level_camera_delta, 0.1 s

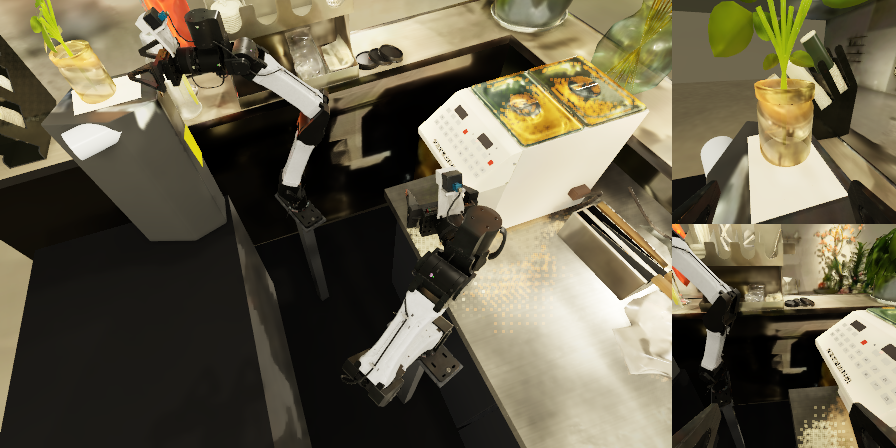R 148 615 497, -21 9 97, 98 0 21, 94. L -493 464 791, -100 -4 -5, -5 1 100, 94. Camera 1058, -7 82 56, 100 8 0

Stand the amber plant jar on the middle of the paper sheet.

R500500500500500500501 L511512501501500494500
